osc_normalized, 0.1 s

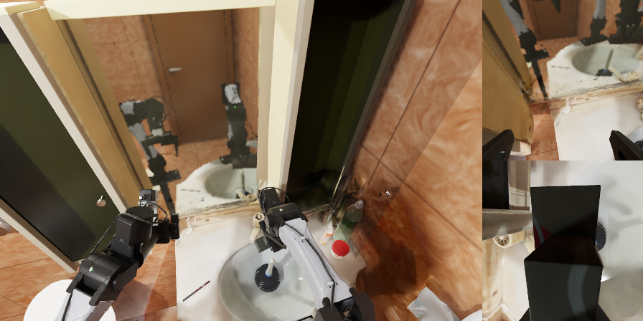R 274 -173 165, 24 -5 -97, -89 -40 -20, 32. L 280 176 316, 84 1 -54, 0 -100 -1, 92. Camera -69 -60 895, 71 -1 -71, -3 -100 -1

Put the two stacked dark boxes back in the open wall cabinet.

[0.014, -0.052, 0.016, -0.003, -0.003, -0.003, 0.42, 0.000, 0.000, 0.000, 0.000, 0.000, 0.000, -1.00]
